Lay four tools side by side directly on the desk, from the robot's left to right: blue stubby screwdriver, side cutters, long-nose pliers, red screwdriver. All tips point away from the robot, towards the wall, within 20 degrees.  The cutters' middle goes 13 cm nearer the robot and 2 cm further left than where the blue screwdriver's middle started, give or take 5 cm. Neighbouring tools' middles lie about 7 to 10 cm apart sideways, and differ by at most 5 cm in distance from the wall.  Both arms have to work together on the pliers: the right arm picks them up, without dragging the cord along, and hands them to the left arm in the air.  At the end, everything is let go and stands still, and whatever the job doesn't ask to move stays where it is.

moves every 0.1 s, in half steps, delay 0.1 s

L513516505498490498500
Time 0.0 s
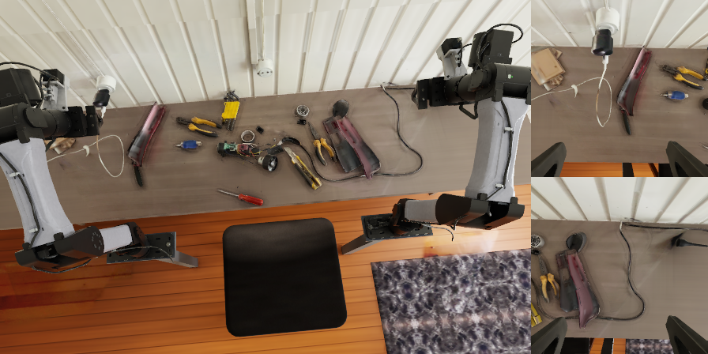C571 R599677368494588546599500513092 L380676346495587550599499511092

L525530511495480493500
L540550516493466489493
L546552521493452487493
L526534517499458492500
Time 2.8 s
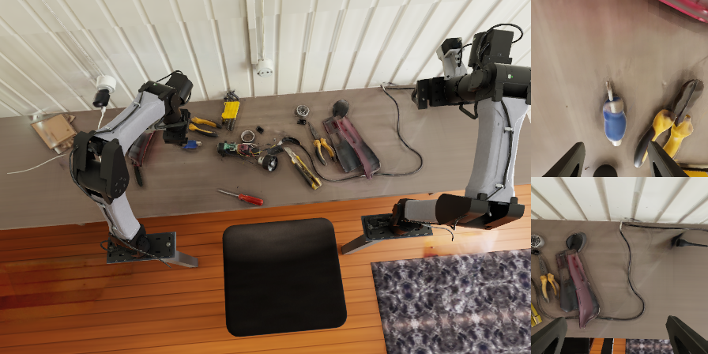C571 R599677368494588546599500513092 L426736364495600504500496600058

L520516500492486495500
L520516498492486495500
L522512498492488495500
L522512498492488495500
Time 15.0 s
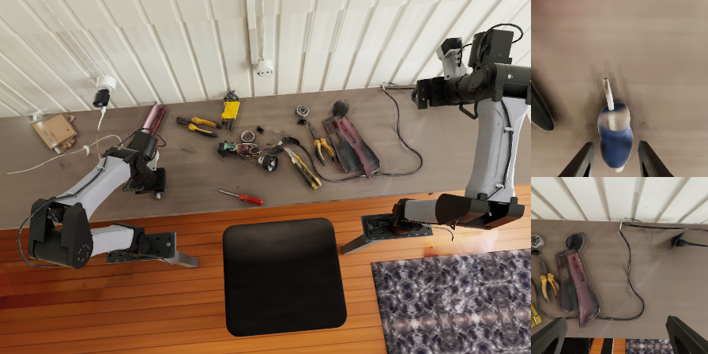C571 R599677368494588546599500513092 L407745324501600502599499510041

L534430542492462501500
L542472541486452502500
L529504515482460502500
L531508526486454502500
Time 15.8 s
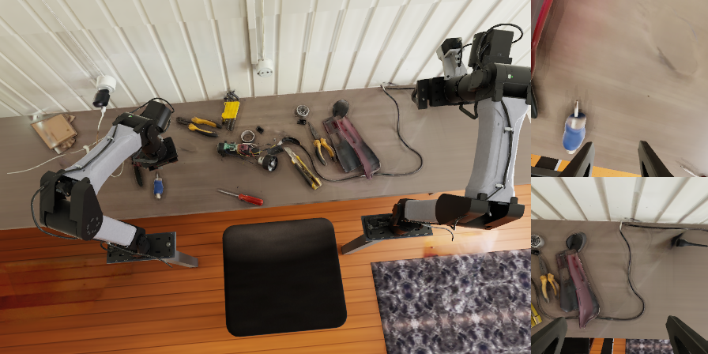C571 R599677368494588546599500513092 L417735341501600502590499543041

L551504564494444499500
L553508566494440501500
L551508564494438501500
L554508562492436501500
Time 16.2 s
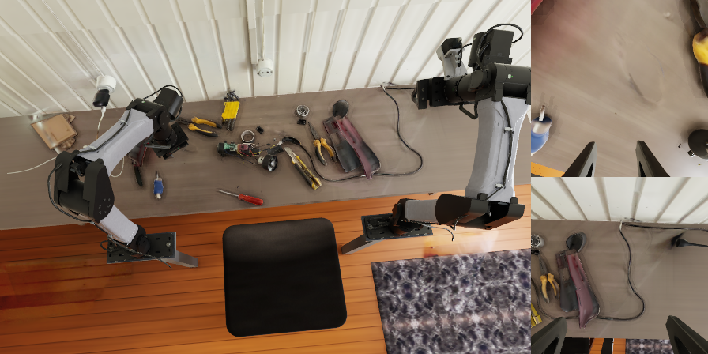C571 R599677368494588546599500513092 L424735352501600503577497563037

L552510560490436501500
L548512556490438503500
L533514528488452503500
L528514519488458503495
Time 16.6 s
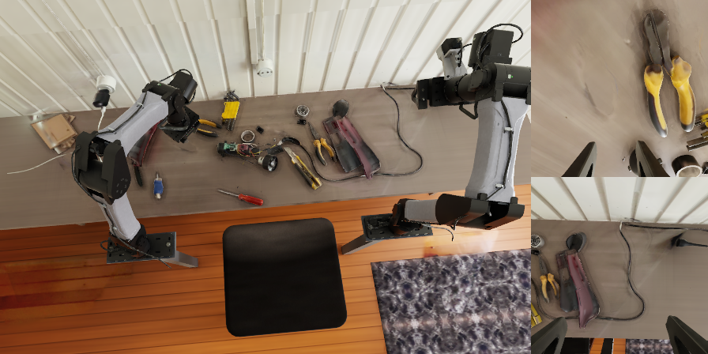C571 R599677368494588546599500513092 L432735366501600505557495582037

L525514513485462504495
L528514519487464505500
L527518513485470504500
L514518498485478504500
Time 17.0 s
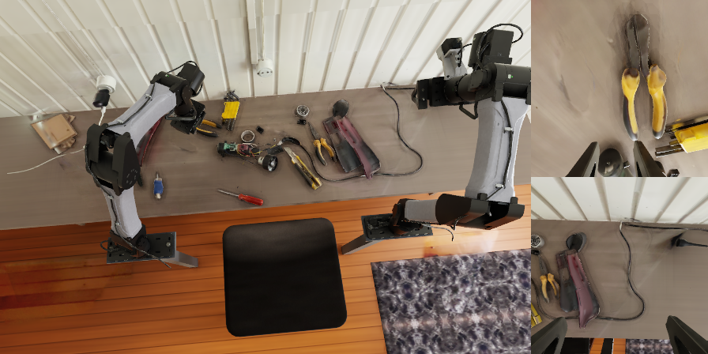C571 R599677368494588546599500513092 L437735372502600506542494591033

L511518495485482504500
L511518493485484504500
L514518498487484505500
L514520498487484505500
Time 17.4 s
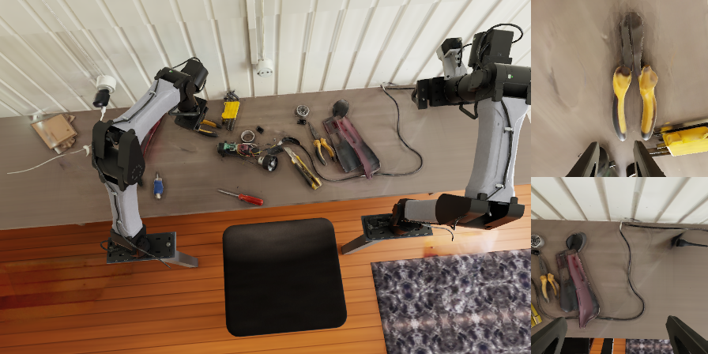C571 R599677368494588546599500513092 L438735375501600505534495594033

L515520496485486504500
L515520496487486505500
L511520493487488505500
L508520485485492504500
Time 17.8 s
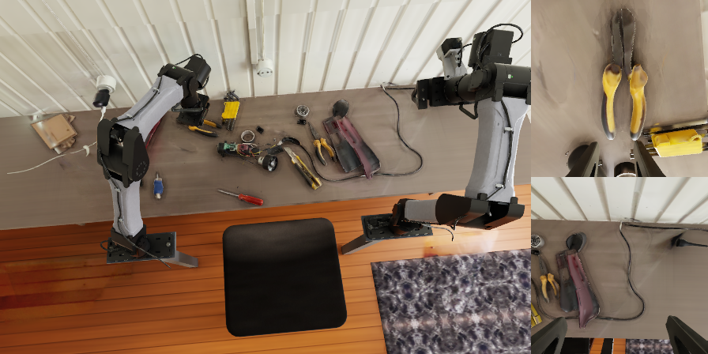C571 R599677368494588546599500513092 L440735378501600505528494596033

L506520483485494504500
L504520482487496505500
L504520482487496505500
L504520482487498505500
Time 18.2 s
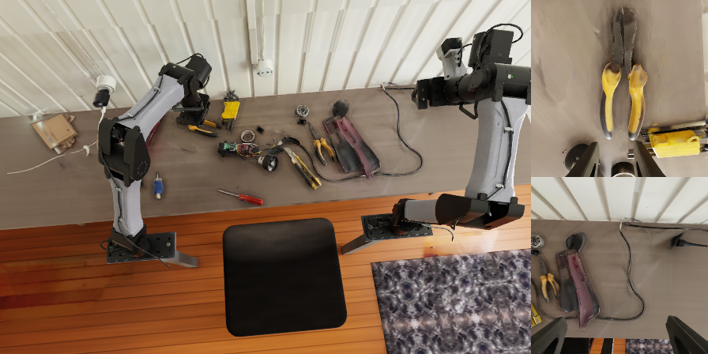C571 R599677368494588546599500513092 L440735378501600505526495596033

L504518484489498505500
L503512488492498503500
L501502494
hold
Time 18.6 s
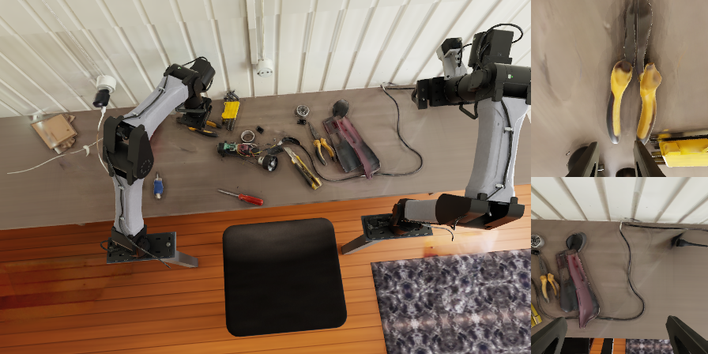C571 R599677368494588546599500513092 L441737376499600500525501597033

hold
hold
hold
hold
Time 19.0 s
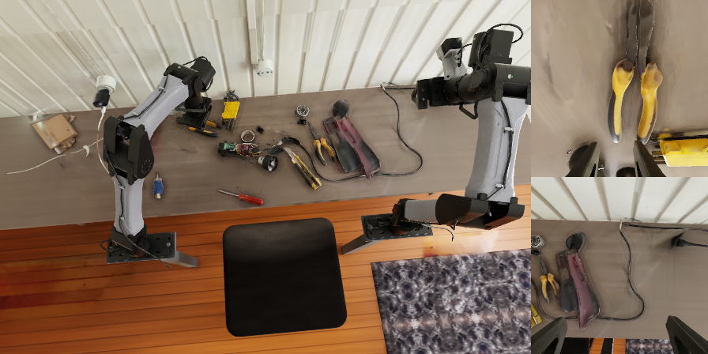C571 R599677368494588546599500513092 L441737376499600499525501597033

L504522500500504500500
L506538501
L508552501500506500500
L508552501500506500500
L506550501502506500500
L506542501504506498500
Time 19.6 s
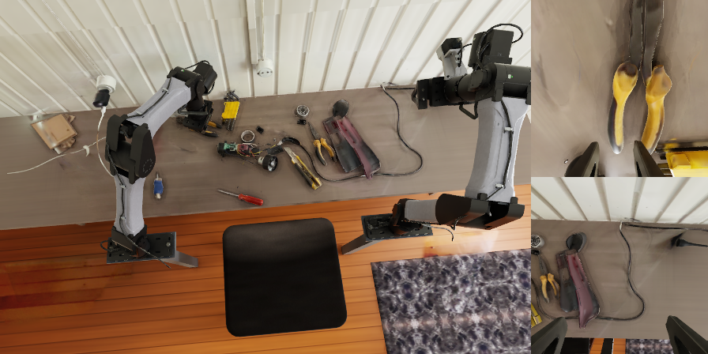C571 R599677368494588546599500513092 L441742375498600498525503597033

L504538498504504498500
L504532500504504498500
L504528502504504498500
L504526502504504498500
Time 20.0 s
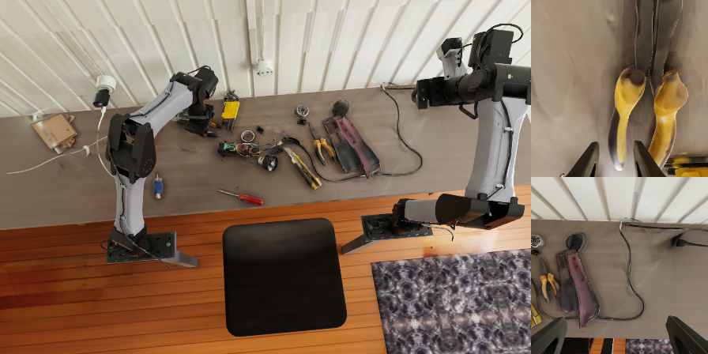C571 R599677368494588546599500513092 L441746375498600497526503597033

L502530498504504498500
L502526498
L502520500
L506510503504504498500
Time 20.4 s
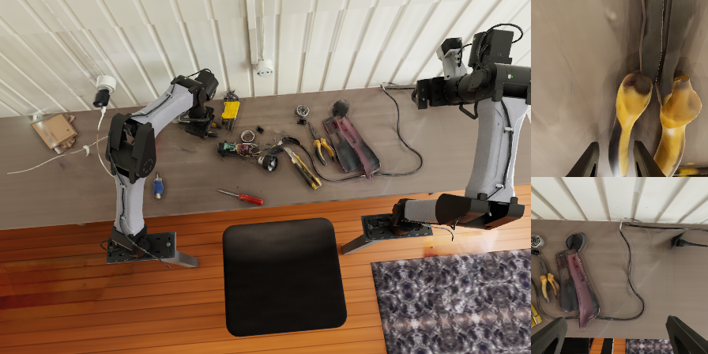C571 R599677368494588546599500513092 L441749374498600498526503597033

L504510502
L504510500
L504510500
L502508500
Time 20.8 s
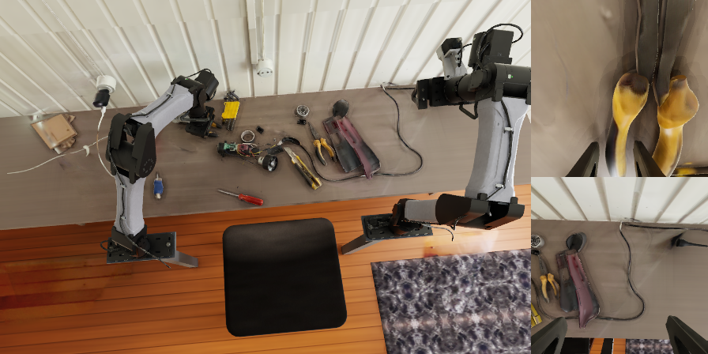C571 R599677368494588546599500513092 L441749375498600498526502597033

L502504500
hold
hold
hold
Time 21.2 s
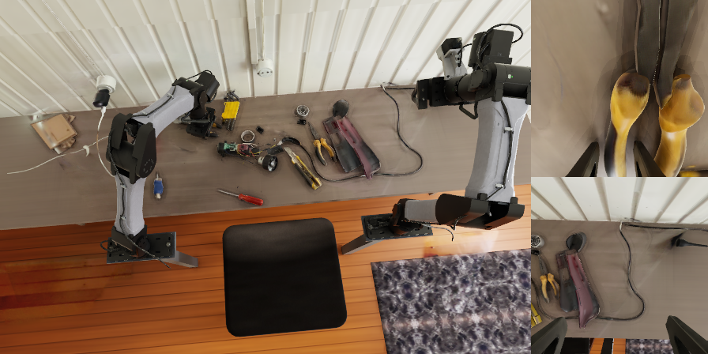C571 R599677368494588546599500513092 L441750375499600499527501596033

hold
hold
L498498500500500500467
L498498500500500500467
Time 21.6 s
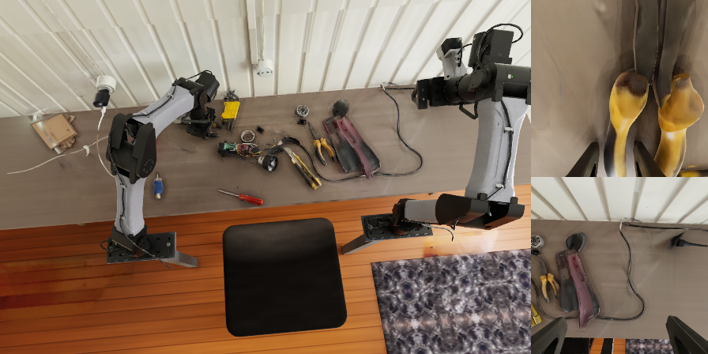C571 R599677368494588546599500513092 L441750375499600499527501596026

L498498500500500500483
L498498500500500500482
L498498500500500500482
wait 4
L498466500
L498436500
L495400489500506500490
L494366483502512498490
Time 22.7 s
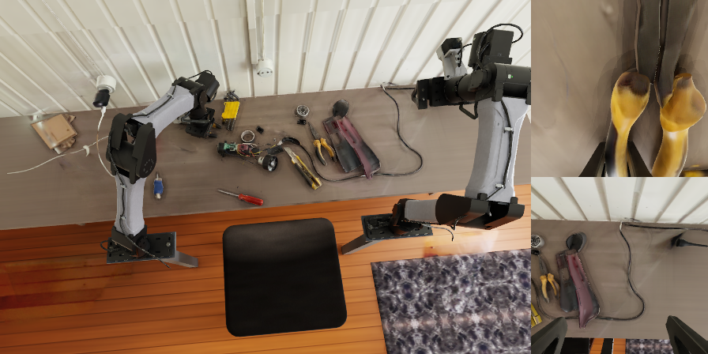C571 R599677368494588546599500513092 L441749374498600497528503596019

L486380458504526496490
L477400435506538497490
L471438414504548498490
L472470408500554500490
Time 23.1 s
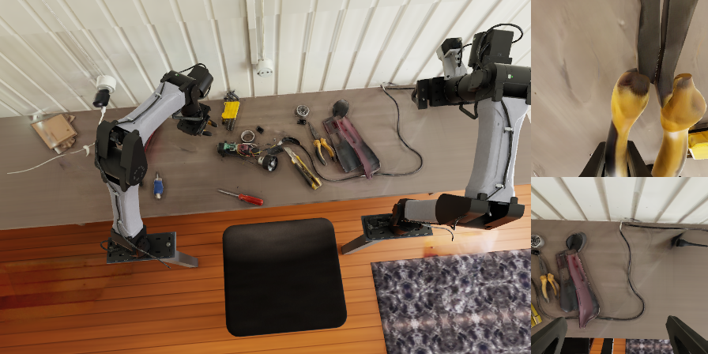C571 R599677368494588546599500513092 L438736367499600499540502592019

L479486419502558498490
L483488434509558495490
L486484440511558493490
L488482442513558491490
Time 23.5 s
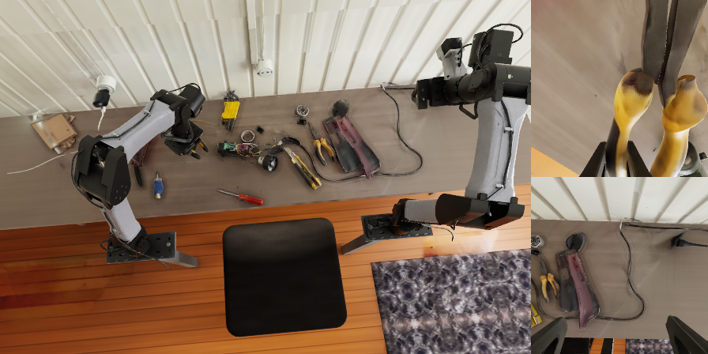C571 R599677368494588546599500513092 L432736350496600494563507577009

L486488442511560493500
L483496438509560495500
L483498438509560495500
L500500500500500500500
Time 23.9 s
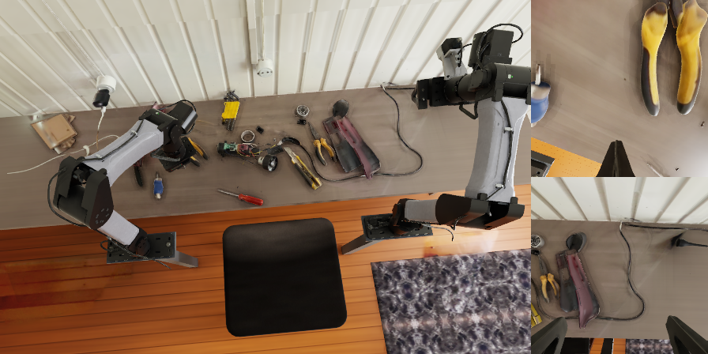C571 R599677368494588546599500513092 L428736337498600495583504555000

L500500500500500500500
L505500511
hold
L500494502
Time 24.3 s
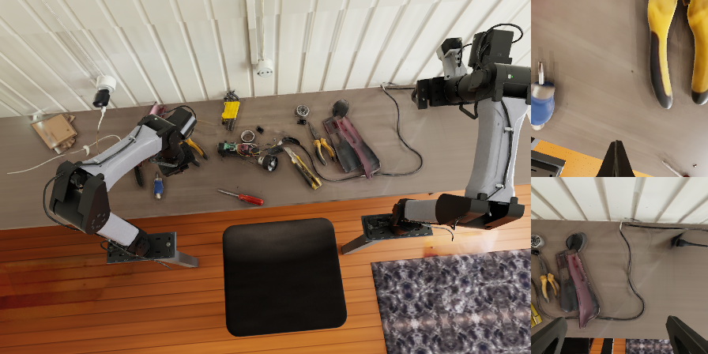C571 R599677368494588546599500513092 L428737335497600495586505551000

L500494504
L500494504
L502494520504488498514
L506494539506480499509
L508494557506470497519
L510494572508466497512
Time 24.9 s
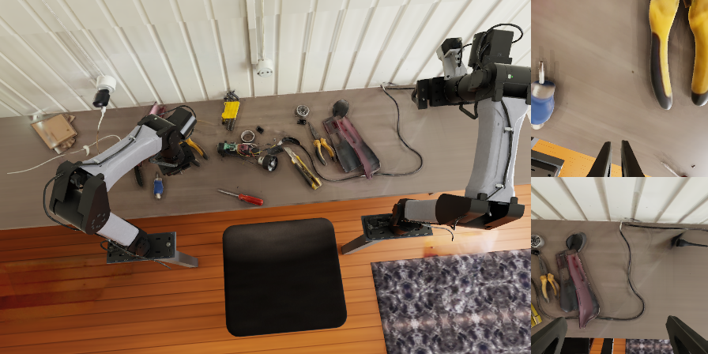C571 R599677368494588546599500513092 L428737336498600495584505554012

L509498569506468497508
L510500557506472499500
L507500545504478498500
L508500541504480498509
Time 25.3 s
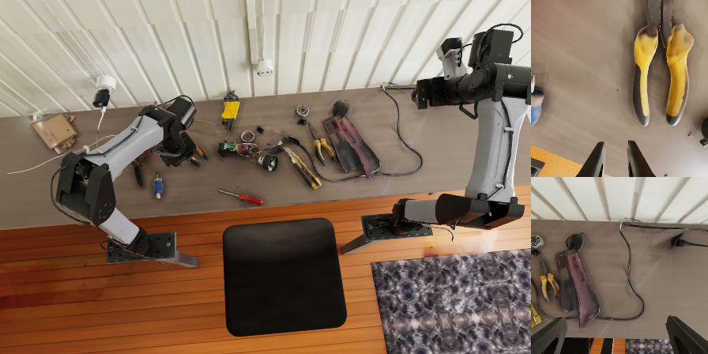C571 R599677368494588546599500513092 L429736344499600497577503563022

L506500541504480498509
L506500541504482498505
L506500541504482498500
L506500541504482498500
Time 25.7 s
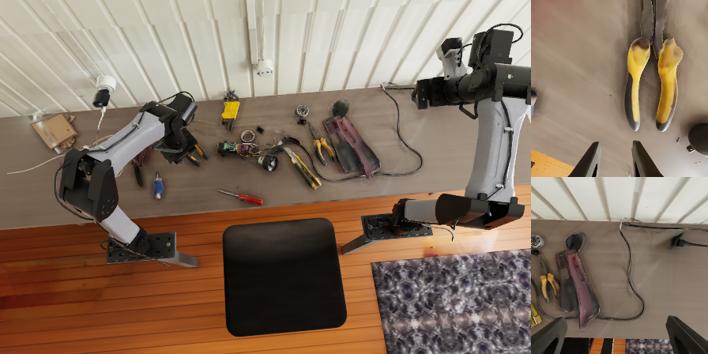C571 R599677368494588546599500513092 L430736347499600498573502568030

L504502541504482498500
L502502534504486498500
L503502528504488498500
L503502525504490498500
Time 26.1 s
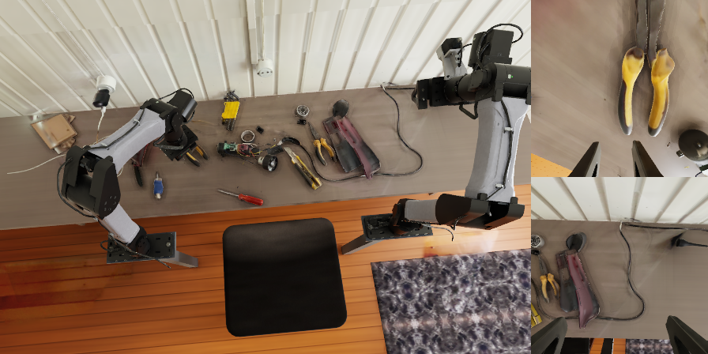C571 R599677368494588546599500513092 L430736349499600499570501571030

L503502525504492498500
L504502523504492498500
L504502523502494498500
L502500520502494500500
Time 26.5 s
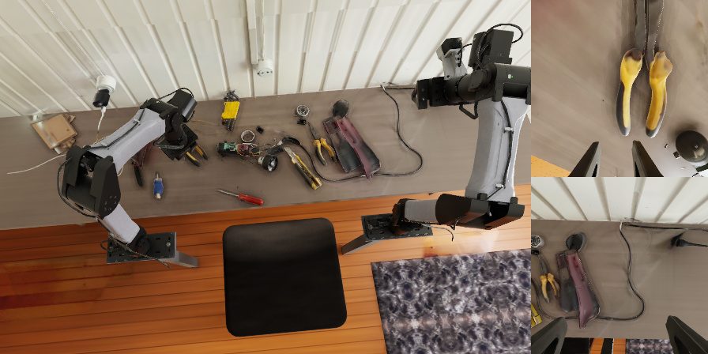C571 R599677368494588546599500513092 L430736350500600499569501573030

L502500514
L502500504
hold
hold
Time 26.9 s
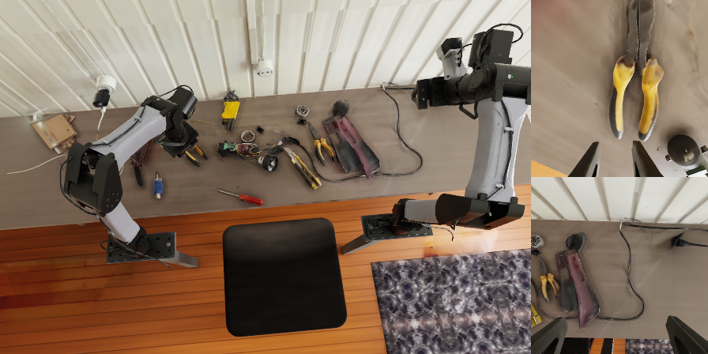C571 R599677368494588546599500513092 L430736352500600500567500574030

hold
L500520504
L501538506500504502500
L501536506
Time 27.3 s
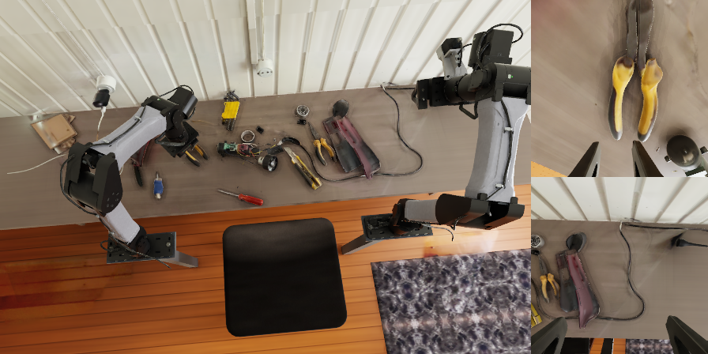C571 R599677368494588546599500513092 L431737353500600501567499574030

L498542498
L493544489
L492548485496504504500
L491546487496504504500
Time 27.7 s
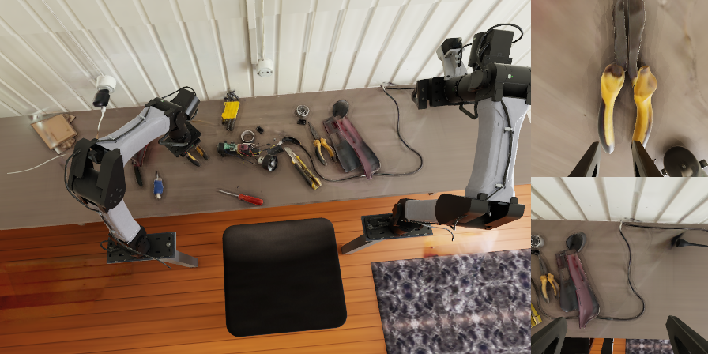C571 R599677368494588546599500513092 L431742354501600502567498574030

L493538487496504504500
L492534485496504502500
L490532483496504502500
L490534481496504504500
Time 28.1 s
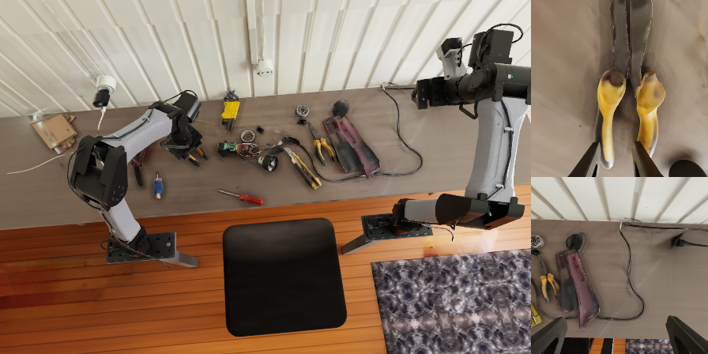C571 R599677368494588546599500513092 L431745354501600502567498574030

L490536479496504504500
L488538477494504503500
L488538477494504503500
L488538477494504503500
